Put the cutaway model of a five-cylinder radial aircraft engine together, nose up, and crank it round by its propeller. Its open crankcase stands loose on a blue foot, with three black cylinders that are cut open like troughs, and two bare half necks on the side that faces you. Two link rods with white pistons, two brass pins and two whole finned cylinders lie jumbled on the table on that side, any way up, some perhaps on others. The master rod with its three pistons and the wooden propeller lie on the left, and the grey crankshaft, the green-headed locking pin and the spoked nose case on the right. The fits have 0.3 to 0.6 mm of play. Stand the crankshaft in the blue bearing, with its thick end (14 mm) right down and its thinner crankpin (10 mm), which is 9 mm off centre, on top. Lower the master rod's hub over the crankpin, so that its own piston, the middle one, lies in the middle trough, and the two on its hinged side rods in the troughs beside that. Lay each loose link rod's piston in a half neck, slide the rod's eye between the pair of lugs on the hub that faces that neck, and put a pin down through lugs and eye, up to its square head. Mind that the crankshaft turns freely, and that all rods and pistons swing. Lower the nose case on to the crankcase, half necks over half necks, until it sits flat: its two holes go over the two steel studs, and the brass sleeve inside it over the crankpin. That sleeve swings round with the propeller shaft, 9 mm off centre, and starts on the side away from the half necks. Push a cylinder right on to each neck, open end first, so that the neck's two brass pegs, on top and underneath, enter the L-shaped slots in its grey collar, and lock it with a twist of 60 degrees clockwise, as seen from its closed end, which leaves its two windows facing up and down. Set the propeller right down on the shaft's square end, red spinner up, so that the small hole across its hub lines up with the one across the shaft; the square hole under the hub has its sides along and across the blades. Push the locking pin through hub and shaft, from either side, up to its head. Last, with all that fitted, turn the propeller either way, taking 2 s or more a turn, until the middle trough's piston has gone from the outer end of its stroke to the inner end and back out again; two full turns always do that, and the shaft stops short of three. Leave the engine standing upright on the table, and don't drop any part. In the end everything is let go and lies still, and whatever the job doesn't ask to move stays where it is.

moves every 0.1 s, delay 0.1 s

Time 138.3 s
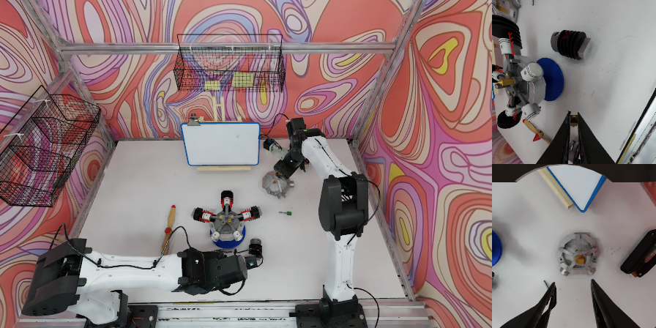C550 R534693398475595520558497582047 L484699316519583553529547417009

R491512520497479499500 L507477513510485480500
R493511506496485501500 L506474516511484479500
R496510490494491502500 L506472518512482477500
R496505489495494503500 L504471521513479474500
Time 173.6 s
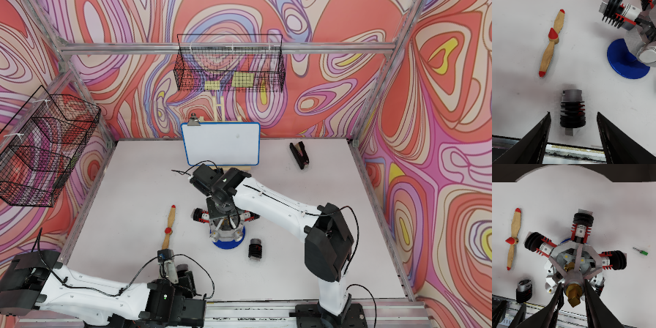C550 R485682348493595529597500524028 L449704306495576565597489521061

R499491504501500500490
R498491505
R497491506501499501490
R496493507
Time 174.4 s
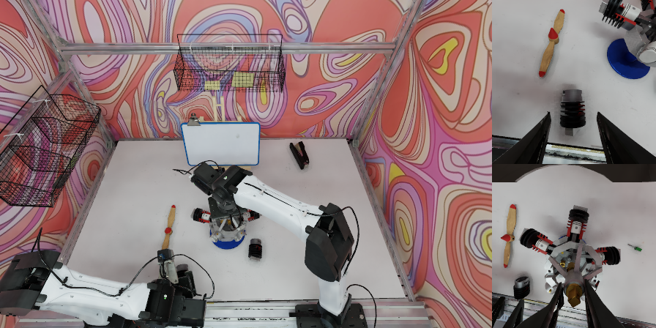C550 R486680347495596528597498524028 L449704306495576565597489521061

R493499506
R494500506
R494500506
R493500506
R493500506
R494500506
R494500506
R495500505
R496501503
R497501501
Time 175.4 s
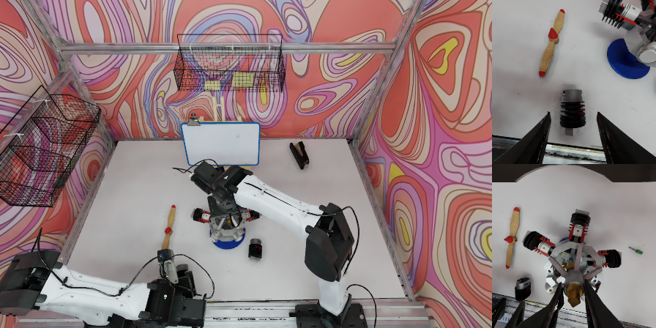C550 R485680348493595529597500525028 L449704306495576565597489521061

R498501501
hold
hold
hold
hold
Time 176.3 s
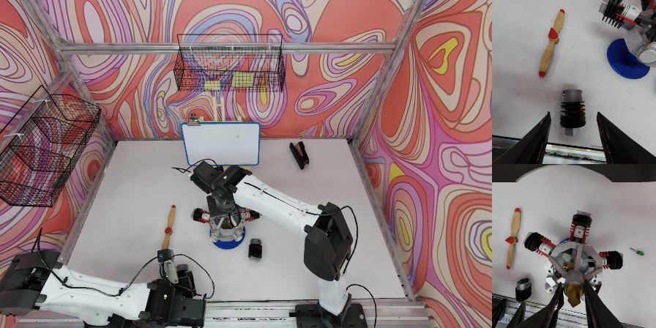C550 R485680349492595529597500525028 L449704306495576565597489521061

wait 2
R501501500
R501501500499500499490
R500502501
R500502501
R501502501
R502502500
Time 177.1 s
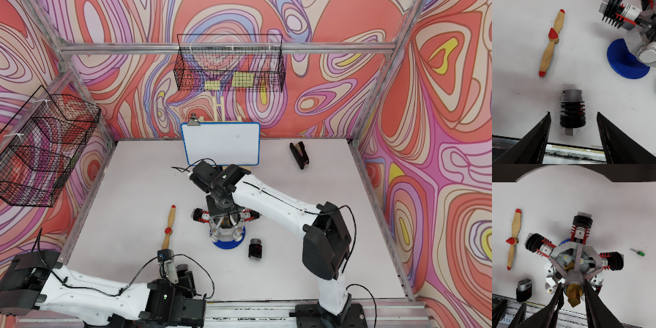C550 R484680349493595529597500525028 L449704306495576565597489521061

R502501500
R502501500
R502501500
R502501500
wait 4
R500502499
R500503500500501499490
R500504500
R500505500
R500504500500501499490
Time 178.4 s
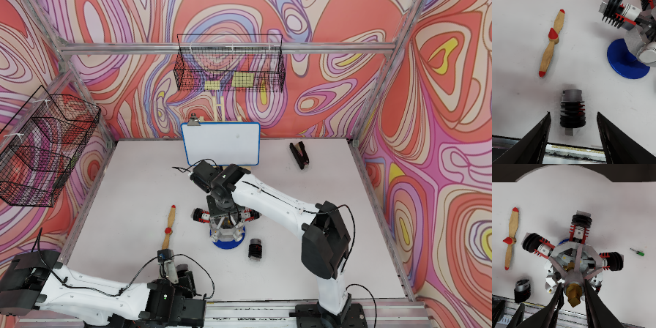C550 R485681349494596528597499525028 L449704306495576565597489521061

R500504500
R500504500
R500503500
R500503500
R500503500
R500503500
R500502500
R501502500
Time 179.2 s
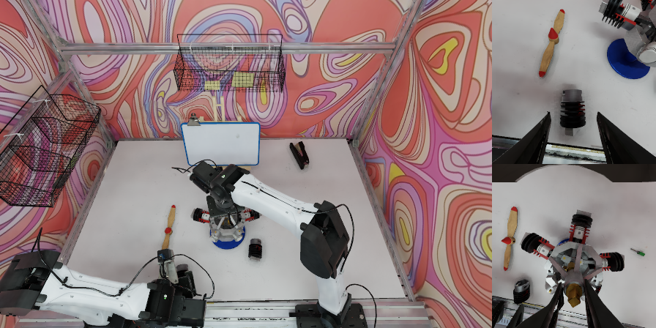C550 R485682350494596528597499525028 L449704306495576565597489521061

hold
hold
hold
hold
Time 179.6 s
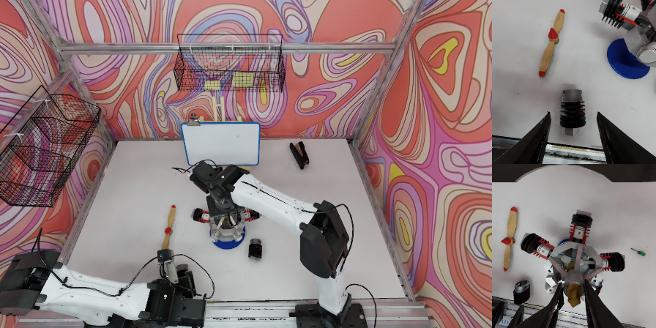C550 R485682350494596528597499524028 L449704306495576565597489521061

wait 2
R501500500
R500500499
R500500499
R499499498501499500490
R499499498501499501490
R499499497
R498499497
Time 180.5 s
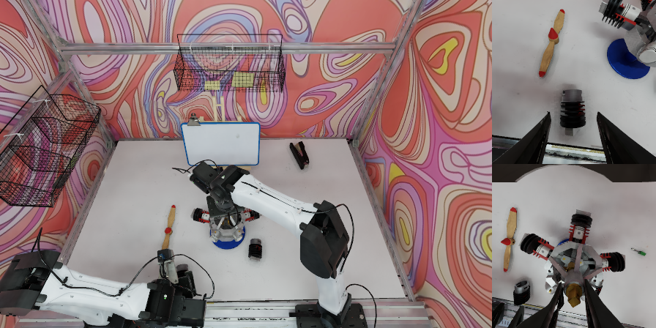C550 R485682350494596528597499524028 L449704306495576565597489521061

R498499497502499501490
R497499496
R497499496
R496499497
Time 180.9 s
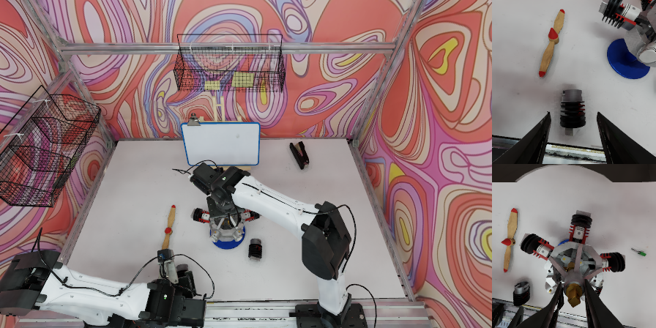C550 R485682349494595530597499524028 L449704306495576565597489521061

R495499497
R496500497
R496501497
R496501497
R496502497
R496502497
R496502497
R496502497
R496502497
R496502497
R497502497
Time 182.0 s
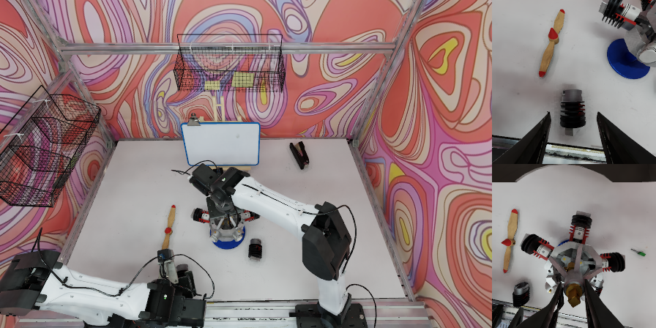C550 R484682349494595531597499524028 L449704306495576565597489521061

R497502497
R497502497
R497502497
R497502497
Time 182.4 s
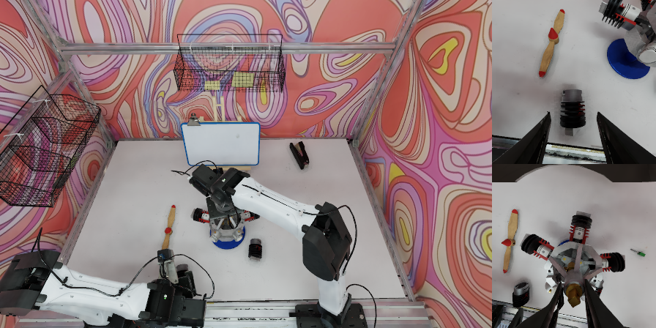C550 R484682349494595531597499524028 L449704306495576565597489521061

R497502498
R497502498
R497502498
R498502498
R498502499
R498502499
R498502499
R498501499
R498502499
R498501499
R499501499
R499501499
R499501499
R499501499
R500500500
R500499501
R501499501498499501490
R501498501
R501497501
R501497501
R502496501
R501496500
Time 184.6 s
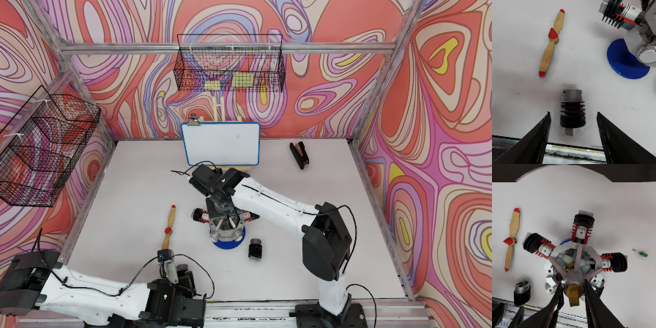C550 R484682349492595530597500525028 L449704306495576565597489521061

R501497500
R500496500
R500496500
R500497500
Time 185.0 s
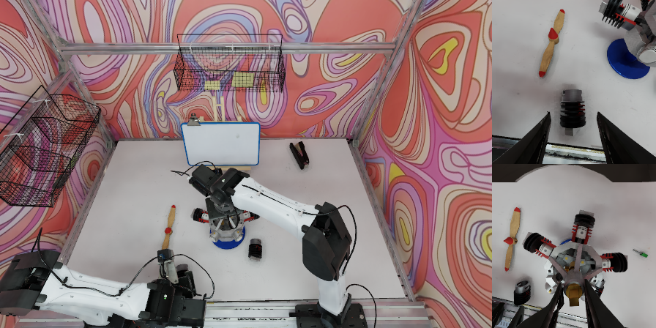C550 R483683349492595530597500526028 L449704306495576565597489521061

R500496500
R501496500
R501496500
R501496500
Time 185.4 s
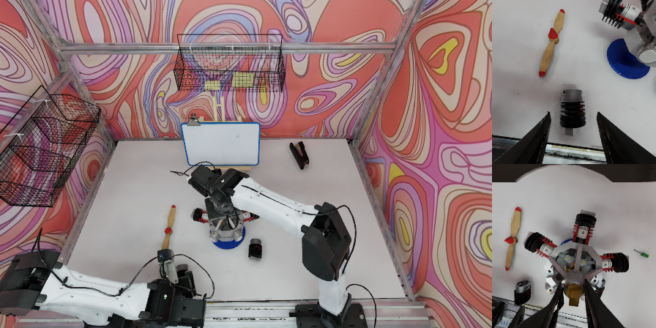C550 R483683349492595530597500526028 L449704306495576565597489521061

R501496500
R501496500
R501496500
R501496500
R501496500
R501496500
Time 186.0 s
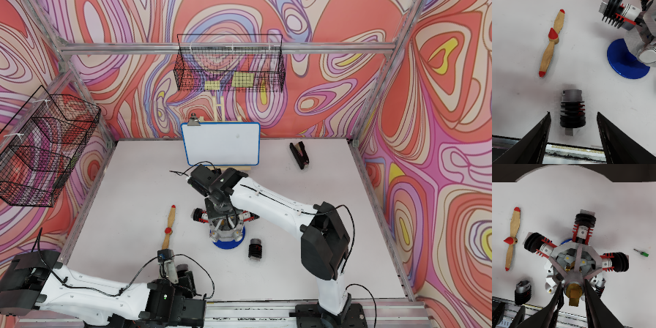C550 R483683349493595530597500525028 L449704306495576565597489521061

R501497500
R501497500
R501497500
R501497500
R501497500
R501498501
R502500501
R502501501
R502502501
R502504501
R502506501
R502507501
R502509501
R502510501
R502511501
R502512501
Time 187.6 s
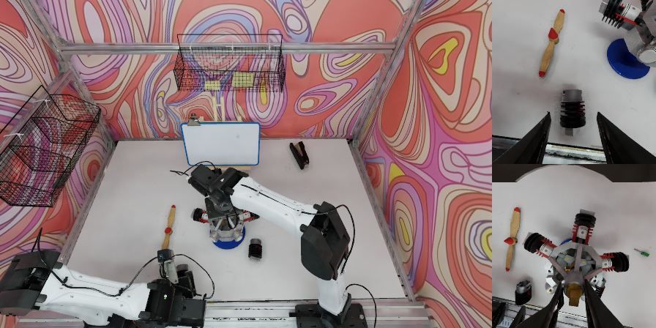C550 R483683349492595529597500525028 L449704306495576565597489521061

R502513500
R501509501
R502506501
R502505501
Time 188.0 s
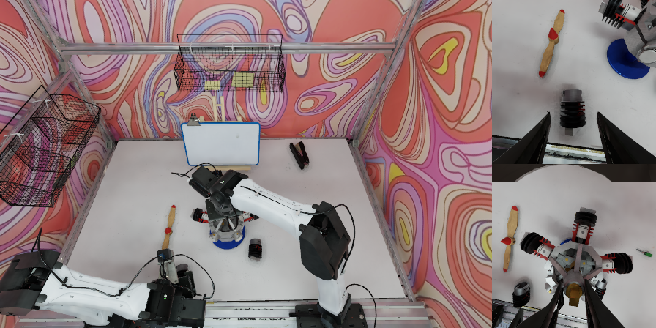C550 R483685349492595529597500525028 L449704306495576565597489521061

R502505501
R502505501
R502503501
R501502500
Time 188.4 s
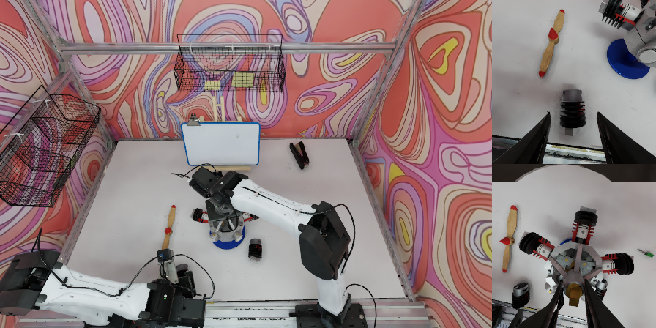C550 R483686349492595529597500525028 L449704306495576565597489521061

R502502501
R501502501
R501502501
R501502501
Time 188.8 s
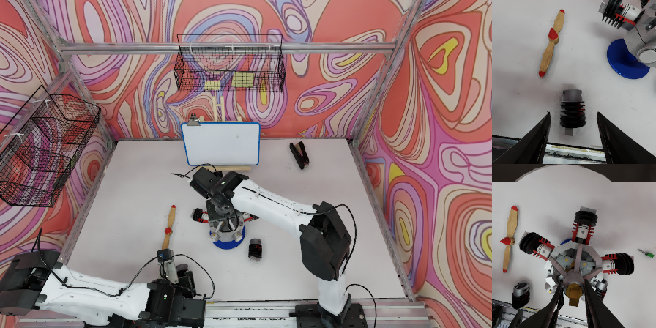C550 R483686349492595529597501525028 L449704306495576565597489521061

R501502500
R501502501
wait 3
R500501500500500499514 L500510500
R500501499500500499514 L500520499501499500500
R500501499500500500513 L500525500
R503500499 L501524500
R505493499 L505516501500499496500
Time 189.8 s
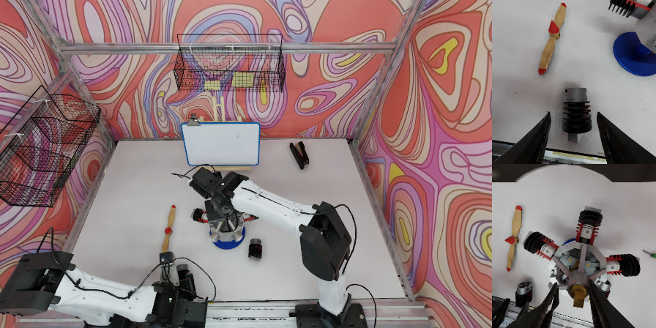C550 R482687348489595528597504526040 L448710306492576565598493521061

R506485499 L506512501500499495500
R506480498 L504508501500499496500
R505475498 L502507501
R505475498 L500505501
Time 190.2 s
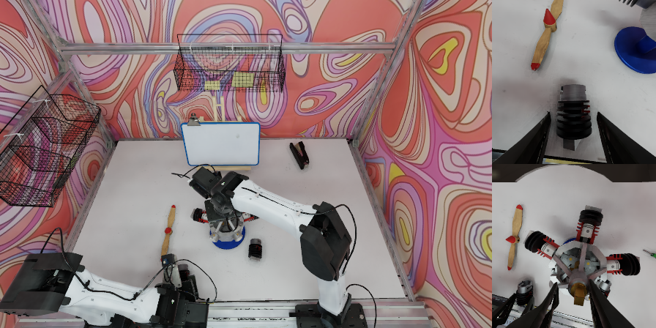C550 R482684348489595528596504526041 L450713306495576565597489521061

R506477498 L499504501
R506479497 L498504501
R506479497 L498504501
R507480497501501498500 L497504501
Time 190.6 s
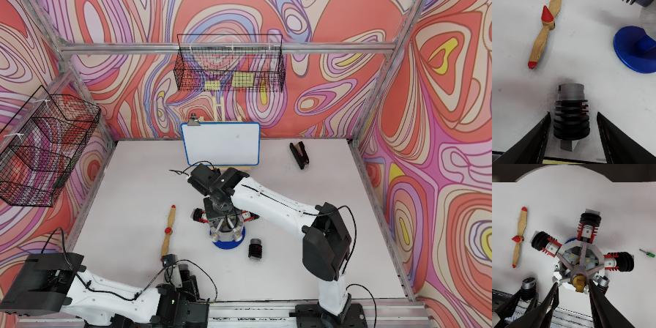C550 R481681347488595528596504527041 L450714306495576565597488521061

R508480498501502497500 L498504501
R508483499502502497500 L499502501
R508486499502502497500
R508490499501502497500
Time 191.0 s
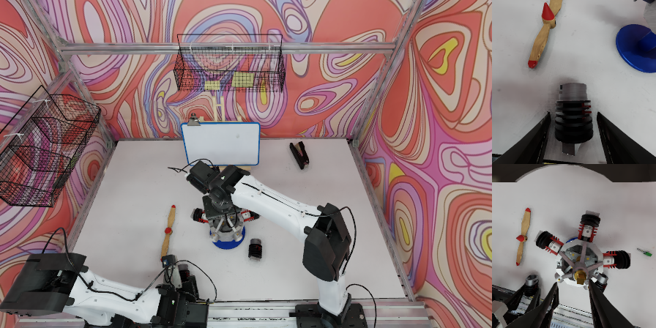C550 R481678347488595528596504527041 L450714306495576565597488521061

R508490500502502497500
R508490501502502498500
R508490501502502498500
R507490501502502498500
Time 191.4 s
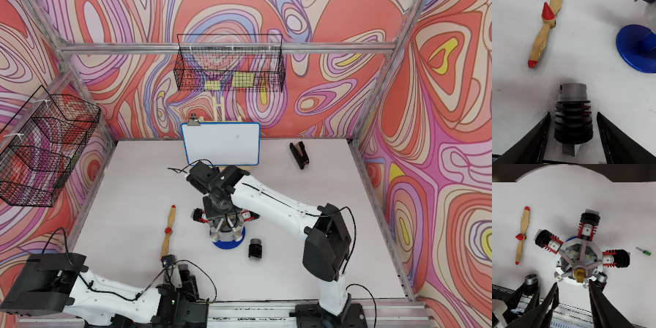C550 R482678346489596527596503527041 L450714306495576565597488521061

R506491502502502499500
R504493502
R503496501
R502497501
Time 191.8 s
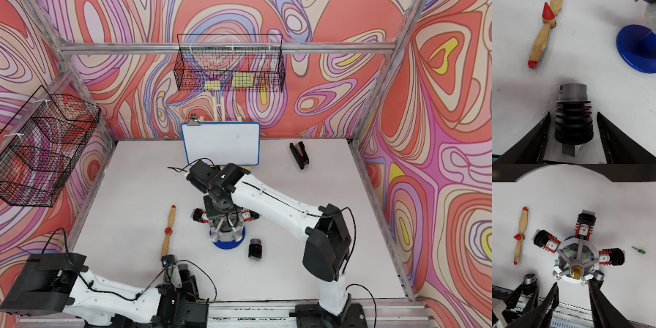C550 R483677347491596528597501526041 L450714306495576565597488521061

R500497501
R500497501
hold
hold
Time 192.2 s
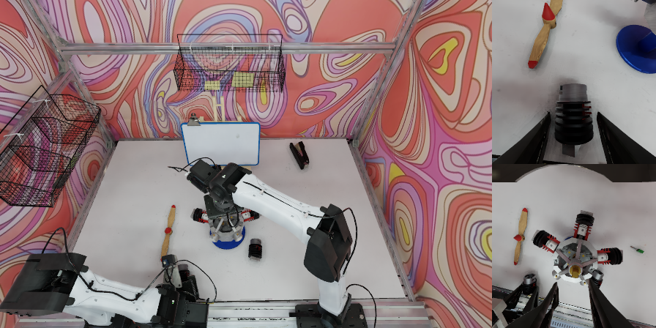C550 R483676347491595529597501526041 L450714306495576565597488521061

hold
hold
L500500500500500500460
L500500500500500500460
L500500500500500500460
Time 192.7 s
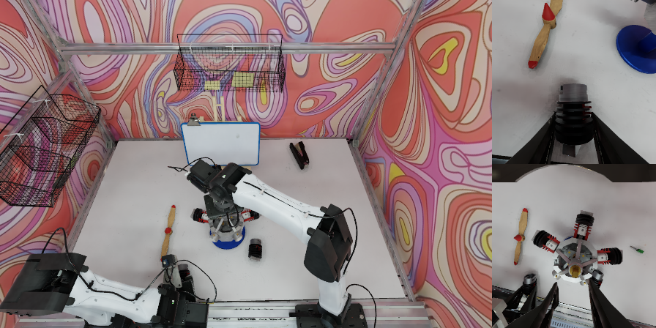C550 R483676347491595529597501526041 L450714306495576565597488521046

L500500499500500500460
L500500499500500500460
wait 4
R513495500500504501500 L500495500
R527489501500508502500 L500491500
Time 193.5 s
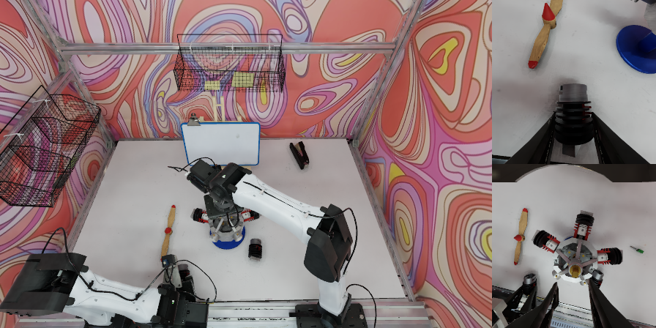C550 R484675347490595530597502525041 L449714306495576565597489521046

R540484501500511504500 L500487500
R533490500499509502500 L502487500
R534497498498510502500 L505485501501501500490
R535505496496510501500 L506484502501502502490
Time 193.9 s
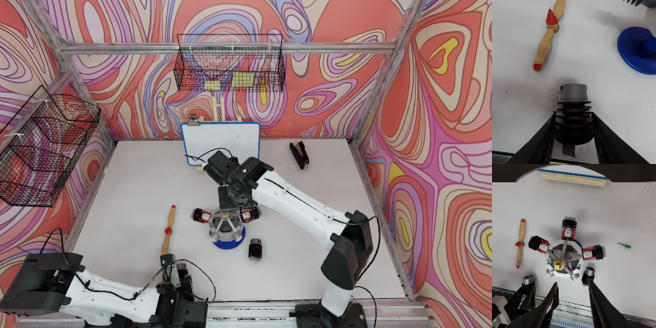C550 R494668348489594534599507515041 L448713306493576565597490521046

R539507495496511502500 L507483503501503503490
R541511498497513503500 L508485505502506507490
R539517498498512505500 L508487506503509510490
R538525498498512505500 L508488508504511514490
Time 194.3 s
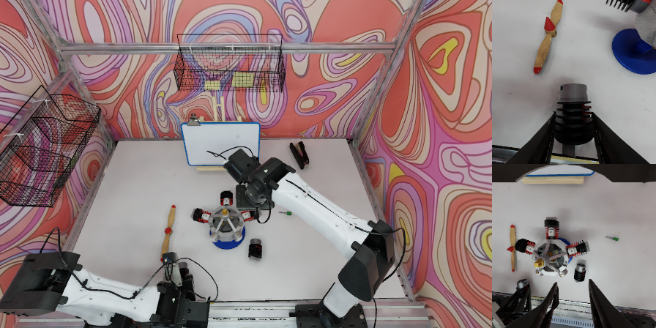C550 R508669347491594533600509502041 L450710306492575565598495518046

R536528500498512505500 L508489509504512515490
R533527502499512506500 L509488510504512515490
R532526503499511506500 L509488510504512515490
R520520502499507505500 L508489508504509511490
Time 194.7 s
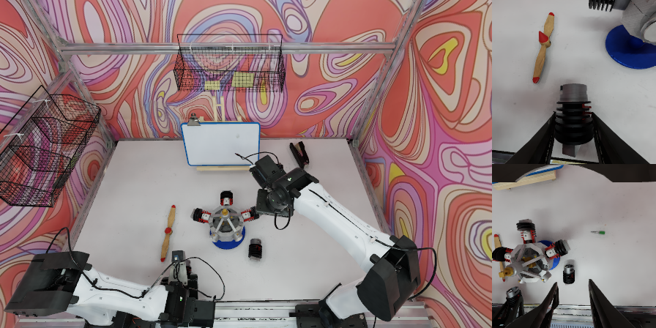C550 R522676347493594533598512487041 L452709308488572568599509508046

R520520502500507505500 L508489508504510511490
R523523502500507506500 L508489508504510512490
R531529500499509506500 L509488509504511514490
R522522501499506504500 L508489508504509511490
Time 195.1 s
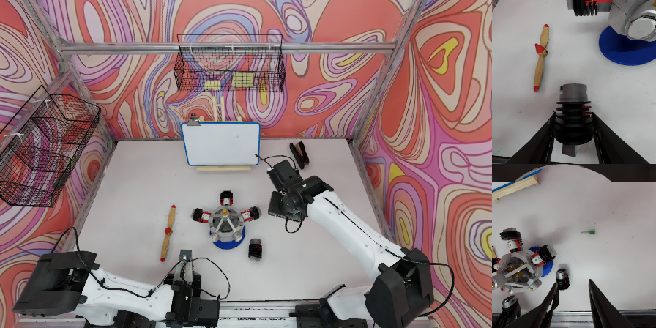C550 R534682347493594535595517473041 L453707310486569571598522498046

R520521502500505504500 L508489508504509511490
R522523502500505505500 L508489509504510513490
R531529501499507505500 L509488510504511514490
R522523500499504504500 L508489508504509511490
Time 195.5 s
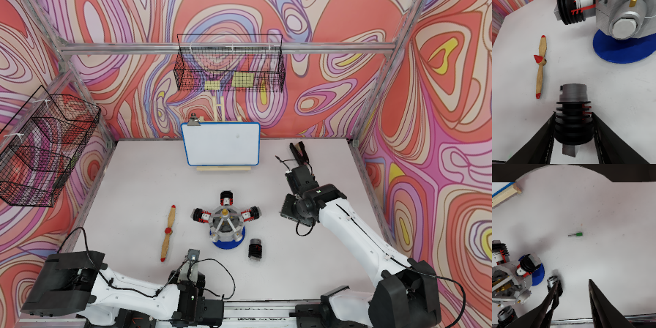C550 R542687348493593535591520465041 L455707311484566573595532492046

R506514501500499503500 L509488509504511513490
R496508501500496502500 L510487511505513517490
R495507500500497502500 L513486513506516521490
R497508499499497501500 L514485514506517522490
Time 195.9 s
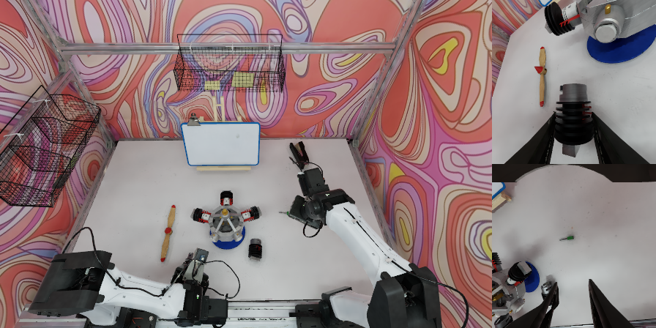C550 R544688349492593537590523463041 L457705314483561577586547481046

R497508498499497501500 L514485514506518523490
R498508498 L514484514506518523490
R499506498 L514484514507519524490
R499503499 L514484514507518523490
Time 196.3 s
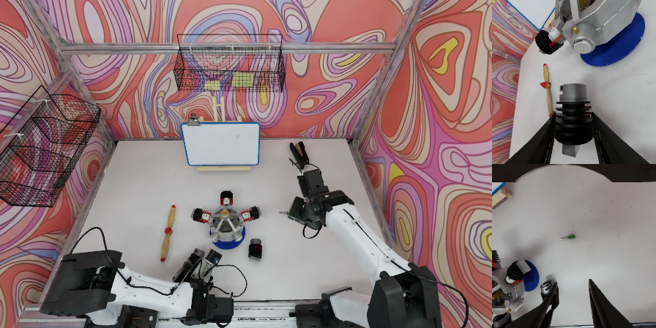C550 R544690348490593536591523465041 L459703316483555582571564471046

L513487511506514517490
L514488510505511512490
L514489510504509509490
L513490508503506505490
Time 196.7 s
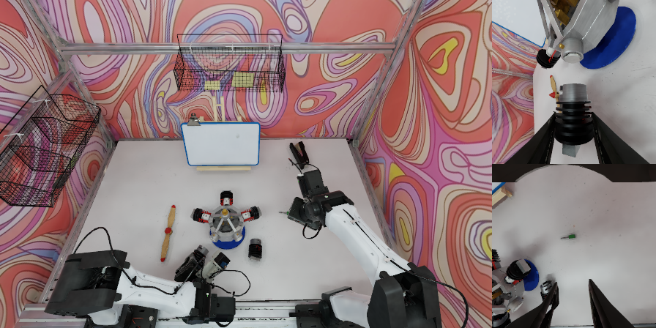C550 R544690348490593536591523465041 L461701319484550585555576466046

L513491508503504502490
L513492508503503500490
L513493509503502498490
L513493509503501498490
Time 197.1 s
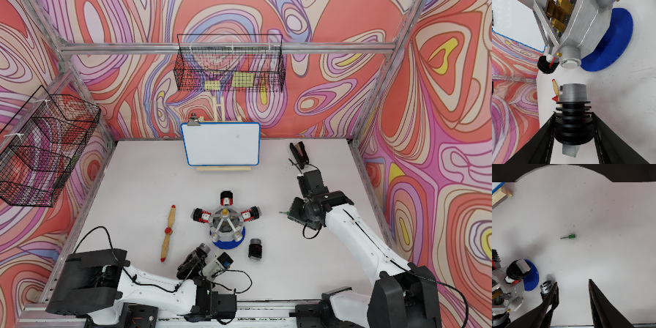C550 R544690348490593536591523465041 L462701320484549586551578464046

L513493509503501497490
L513493508503501497490
L512493507503501497490
L511493505503501497490
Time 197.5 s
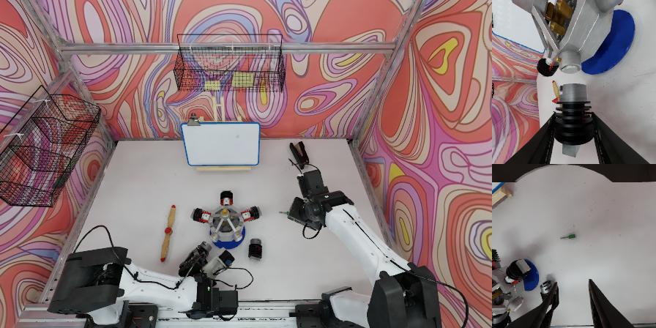C550 R544690348490593536591523465041 L463701321484549586551578464046

L511493505503501497490
L510492504503501497490
L510492504503501497490
L508493504502500497490
